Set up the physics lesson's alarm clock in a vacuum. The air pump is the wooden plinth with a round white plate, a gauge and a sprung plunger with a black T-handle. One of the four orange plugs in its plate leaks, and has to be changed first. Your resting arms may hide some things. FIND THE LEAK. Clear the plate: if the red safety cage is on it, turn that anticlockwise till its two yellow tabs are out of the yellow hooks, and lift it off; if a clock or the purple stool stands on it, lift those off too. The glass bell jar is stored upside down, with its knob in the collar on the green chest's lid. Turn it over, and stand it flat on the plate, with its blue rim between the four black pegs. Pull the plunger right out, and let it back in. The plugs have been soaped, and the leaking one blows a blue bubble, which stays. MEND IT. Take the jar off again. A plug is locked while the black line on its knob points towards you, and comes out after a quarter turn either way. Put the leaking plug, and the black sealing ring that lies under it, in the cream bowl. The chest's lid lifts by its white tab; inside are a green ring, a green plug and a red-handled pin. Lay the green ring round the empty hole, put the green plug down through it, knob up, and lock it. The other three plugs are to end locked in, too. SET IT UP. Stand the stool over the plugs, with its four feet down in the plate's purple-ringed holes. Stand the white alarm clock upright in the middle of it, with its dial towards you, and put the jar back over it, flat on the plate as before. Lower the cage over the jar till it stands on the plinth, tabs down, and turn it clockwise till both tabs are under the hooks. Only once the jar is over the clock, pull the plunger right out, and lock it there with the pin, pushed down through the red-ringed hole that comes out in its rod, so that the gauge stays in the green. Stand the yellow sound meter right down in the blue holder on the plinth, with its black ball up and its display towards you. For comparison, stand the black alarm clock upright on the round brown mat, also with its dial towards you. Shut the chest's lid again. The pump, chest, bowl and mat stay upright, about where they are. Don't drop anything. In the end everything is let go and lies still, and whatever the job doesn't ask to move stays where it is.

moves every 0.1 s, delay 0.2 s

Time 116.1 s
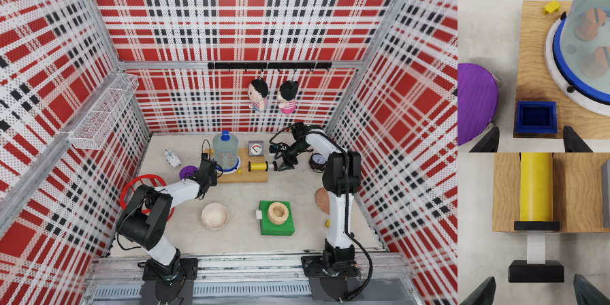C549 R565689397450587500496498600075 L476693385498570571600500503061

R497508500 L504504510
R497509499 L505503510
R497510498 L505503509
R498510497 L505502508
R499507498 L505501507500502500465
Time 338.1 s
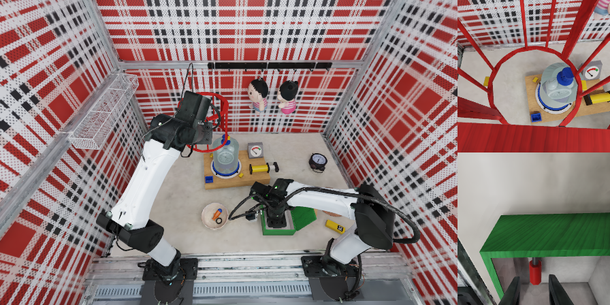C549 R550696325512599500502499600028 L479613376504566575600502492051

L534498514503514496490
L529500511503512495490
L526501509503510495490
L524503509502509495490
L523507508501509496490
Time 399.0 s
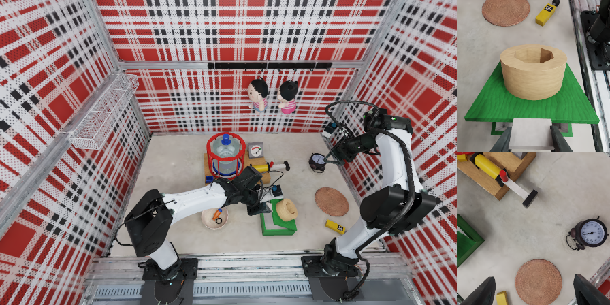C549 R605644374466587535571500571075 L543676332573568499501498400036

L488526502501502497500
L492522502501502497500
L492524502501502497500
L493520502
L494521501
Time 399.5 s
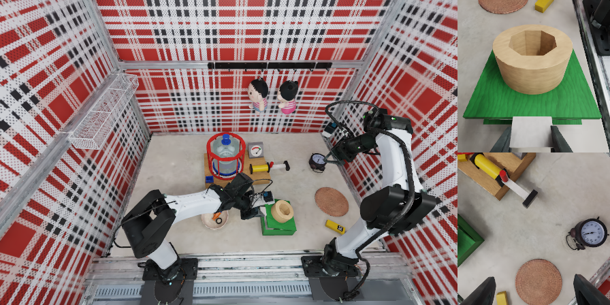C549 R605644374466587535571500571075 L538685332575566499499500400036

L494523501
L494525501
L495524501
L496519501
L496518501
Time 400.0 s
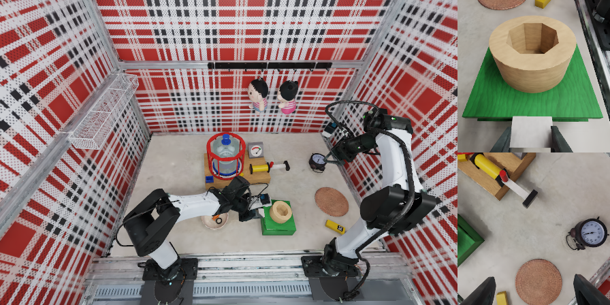C549 R605644374466587535571500571075 L537690332576564499499500400036

L496518501
L496520501500500500500
L496518501
L497515501
L497512501
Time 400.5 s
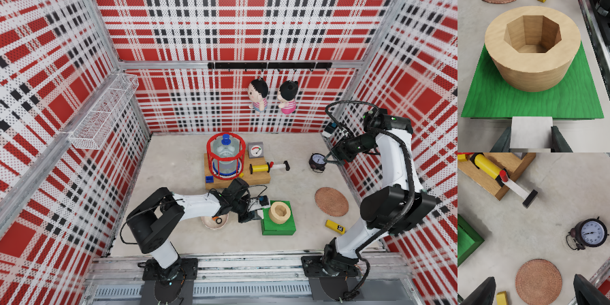C549 R605644374466587535571500571075 L537693333577564499499500400036

L497511501
L497510501
L497510500
L497508500
L497506500
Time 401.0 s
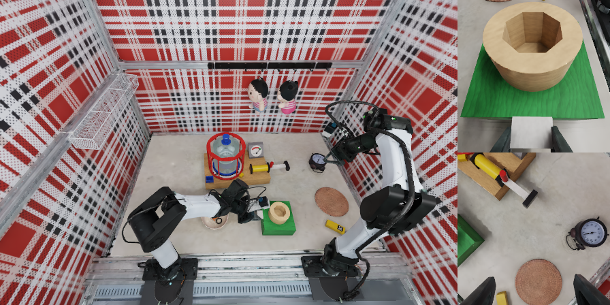C549 R605644374466587535571500571075 L537695333577564499499500400036

L497504500
L498503500
L498503500
L498503500
L498503500
L498503500
L498503500
L498503500
L498503500
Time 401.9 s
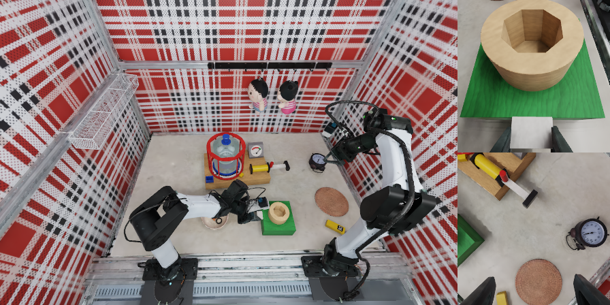C549 R605644374466587535571499571075 L537696333577564499499500400036

L498503500
L498503500
R505508510501503499500 L498503500499500501525
R509517520502506498500 L498502500499500501525
R514527529503510497500 L497497498499500500513
R516535533502513497500 L497489496
R518536537503514496500 L495485496
R513526531504511497500 L497482498501501497500
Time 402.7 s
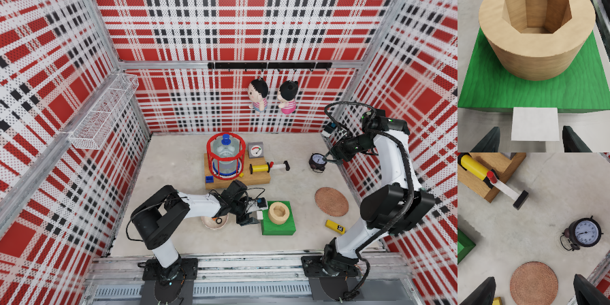C549 R608648378469587539575497566075 L535699333575566499499499400060

R513525531505511497506 L497477499501501496500
R513528532506513497506 L496476498501502495500
R515534535507515497500 L494475498501502495500
R511528528505512497500 L497477497501502495500
R512527529507514497500 L501481494500503495500
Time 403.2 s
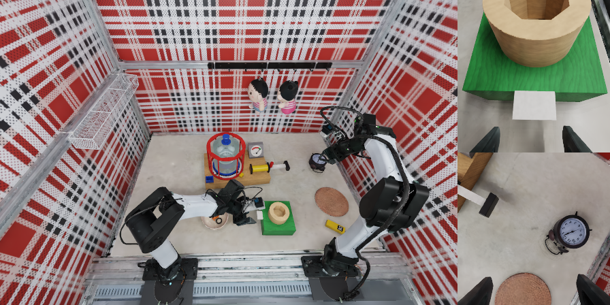C549 R613659388478586546584492554080 L531697333573568500500500400060

R513527531510516497500 L503485493499503495500
R513529529510516498500 L504486494499503495500
R514531529512519499507 L505485494499503495500
R516531532515522499507 L506484495499502494500
R515533528517524500507 L505485496500502495500
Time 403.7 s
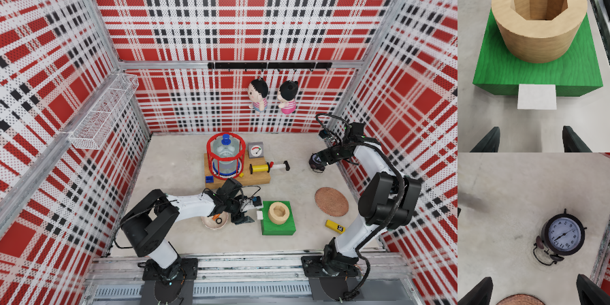C549 R616672396489584553592488538082 L529695334573568500500500400060

R514530526518525500500 L505489498500501496500
R514523522521525501500 L504494499
R514517519523525502500 L503498500
R513513514524524503500 L502498501
R512508511525524504500 L502499502
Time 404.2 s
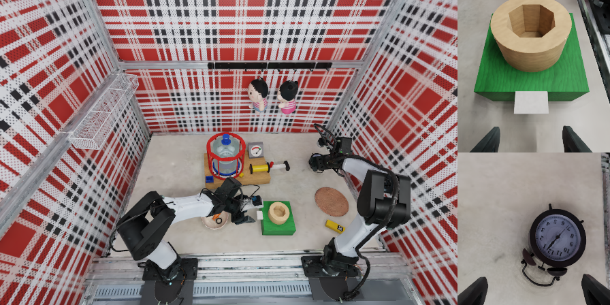C549 R620688400504577564598486511090 L530692332576565499498500400060

R511504509525523505500 L501499502
R511501507524521505500 L501499502
R510496507521517504500 L501499502
R509493510518513503500
R508492512515510502500
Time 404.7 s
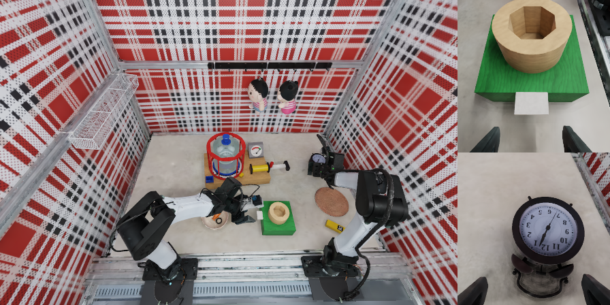C549 R622697399518564575598493483090 L530692332576565499499500400060

R507495511513508501500
R506500508510506501500
R505503506509506501500
R504502505508505501500
R503500503506504500500
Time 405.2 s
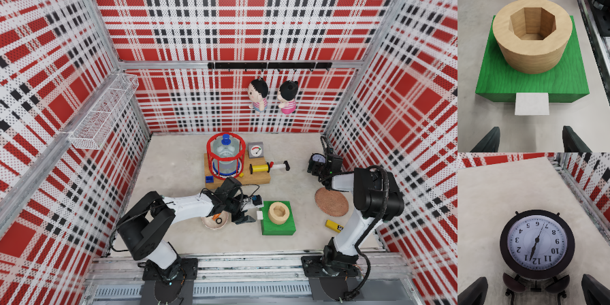C549 R624697403523555580596499473090 L530692333576565499499500400060

R502498502505503499500
R501497501504502499500
R501498500503502499500
R500500500503502499500
R500500500503502499500
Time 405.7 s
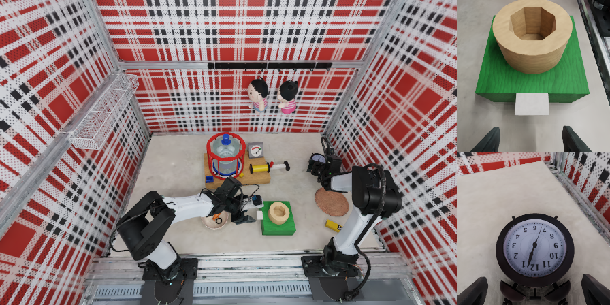C549 R625697404525552582596501470090 L530692333576565499499500400060

hold
hold
hold
hold
hold
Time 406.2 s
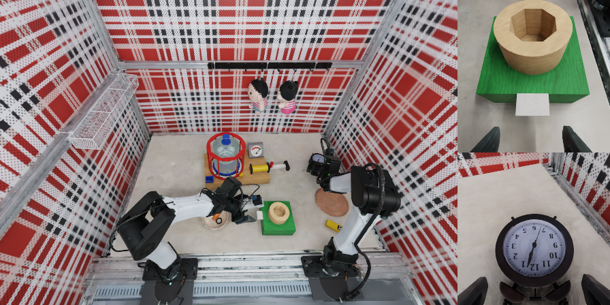C549 R625697404527550582595501469090 L530691333576565499499500400060

hold
hold
R502506505
R504510511
R504508512
R505500516
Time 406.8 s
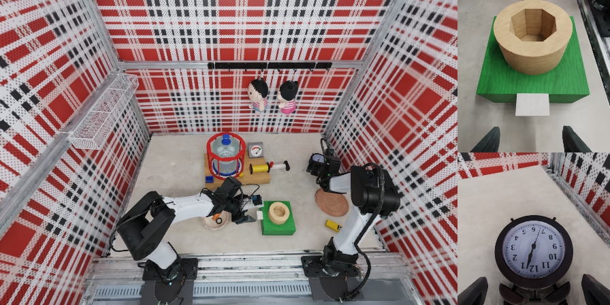C549 R625699404527550582595500468090 L530691333576565499499500400060

R506492518504499499500
R506492518504499499500
R506494516503499499500
R505495514
R505495515
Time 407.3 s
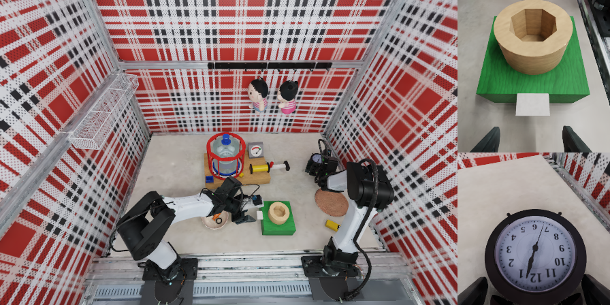C549 R626703407527552581595500468090 L530691333576565499499500400060

R505495515503499499500
R505494513
R504494512
R504492510
R504491509
